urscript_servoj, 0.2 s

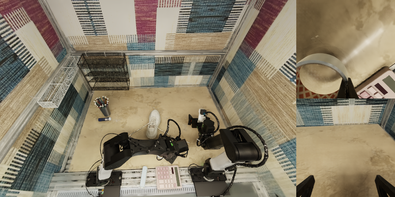R joints -1 88 11 61 2 2, 355 -316 93, 95 -5 -30, -5 -100 -2, 93. L joints -77 113 79 -48 -7 -33, 107 -76 49, 14 -11 -98, -69 -73 -1, 2. Camera -116 47 879, 64 -2 -77, -4 -100 -1
servoj([-0.0152, 1.5375, 0.1853, 1.0649, 0.0274, 0.0312]) # right
rq_move(0) # right
servoj([-1.3484, 1.9668, 1.3835, -0.8402, -0.1185, -0.5762]) # left
rq_move(250) # left

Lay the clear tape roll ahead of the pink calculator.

servoj([-1.3614, 1.9629, 1.4216, -0.8720, -0.1217, -0.5717]) # left
rq_move(255) # left
